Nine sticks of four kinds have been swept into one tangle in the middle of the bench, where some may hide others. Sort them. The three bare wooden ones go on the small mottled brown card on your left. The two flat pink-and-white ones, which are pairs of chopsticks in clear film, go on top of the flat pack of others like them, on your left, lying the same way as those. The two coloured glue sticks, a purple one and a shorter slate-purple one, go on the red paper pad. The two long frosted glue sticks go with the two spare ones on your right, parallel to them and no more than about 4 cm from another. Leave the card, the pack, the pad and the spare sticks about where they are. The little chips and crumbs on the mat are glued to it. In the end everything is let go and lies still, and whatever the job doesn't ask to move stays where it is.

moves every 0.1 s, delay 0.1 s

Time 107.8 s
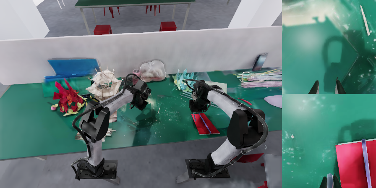C551 R581690358501599513600499498006 L496689369524594525576498435020

R518506487500484502500 L530515501498487501500
R513509489500485503500 L528516501498486501500
R512513489500486503500 L530516502499485502500
R514516487500486503500 L537517502499484502500
R509513489500489504500 L527519498498487503500
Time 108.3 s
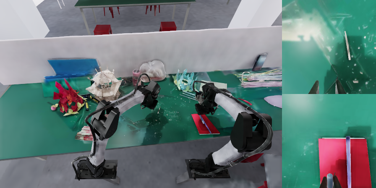C551 R590692355501599514599497513006 L512689371523592531584497446020

R504517491500491504500 L521523499498487503500
R500520494500493504500 L516524501499488503500
R499522492499495504500 L516525502499489503500
R499519492499497504500 L512524499498492504500
R498520493498498505500 L506525499498494504500
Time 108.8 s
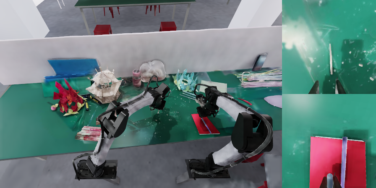C551 R593696354501599516598496522006 L523692372521592534590496456020

R497521493498498505500 L501526499498495504500
R497522493498499505500 L500526499499496504500
R497523491497499505500 L500527499499497504500
R497522491496499505500 L499527497498498505500
R497523491496499505500 L497529496497498505500
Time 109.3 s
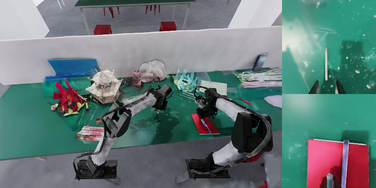C551 R593700354500598518597496522006 L526694372520591536592495460020

R497523492496499504500 L496530496497499505500
R497523491496499504500 L496529496498499505500
R497519491496499504500 L495529495497499506500
R497516491496499504500 L493530493496499507500
R497514491496499504500 L492530492496499507500
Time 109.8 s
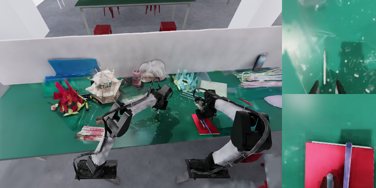C551 R593703354500598518597496523006 L527695373521591537592494461020

R497514491496499504500 L493528493496499506500
R497514492496499504500 L493528493496499506500
R497514492496499504500 L493528492496499506500
R497514492496499504500 L493527493496499506500
R497514492497499504500 L492528493496499506500
R497513492497499504500 L493527492496500506500
R497511492497499504500 L493527493496500506500
R498509495498500504500 L493528492496500506500
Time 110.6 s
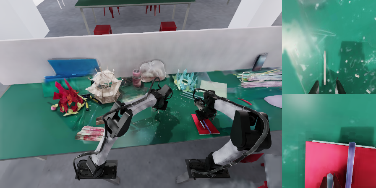C551 R593704353499599516597497523006 L527695373521591537592494461020

R498509495498500504500 L493528492496500507500
R498509494497500503500 L493528492496500506500
R498509495498500503500 L493528493496499506500
R498508495498500503500 L493528492496500507500
R498508495498500503500 L493528492496500506500
R498508495498500503500 L493527493496500506500
R498508495498500503500 L493528492496500506500
R498508495498500503500 L492527493496499506500
R498507495498500503500 L492528492496500507500
